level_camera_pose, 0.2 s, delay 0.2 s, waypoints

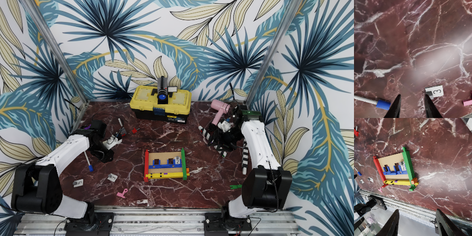R 181 694 382, -49 87 4, 86 49 -16, 47. L -334 814 380, 7 99 10, 81 0 -58, 31. Camera 898, 1 79 62, 100 -2 0
R545673346451587504586549484047 L417704345507599510581500442031

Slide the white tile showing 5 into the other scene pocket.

R545673346451587505586549484048 L402704340504600505593498464030
